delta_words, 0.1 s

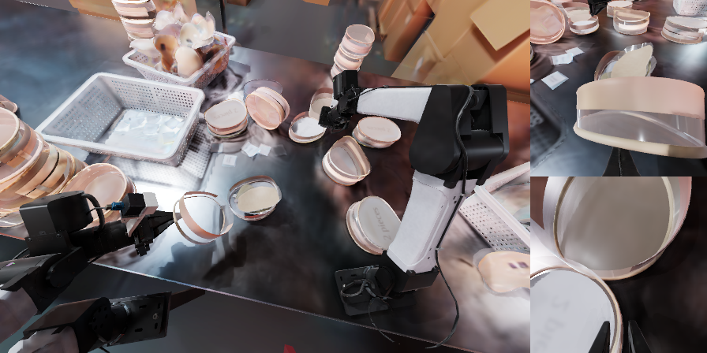R 287 484 523, 13 83 54, 98 -2 -21, 17. L -178 425 119, 80 38 46, 51 -1 -86, 0. Camera 530, 6 87 49, 100 -7 0

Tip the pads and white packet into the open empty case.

R left 6 up 78 near 8 tipaway 3 ccw 1 tipleft 1 open 1 L right 0 tipaway 0
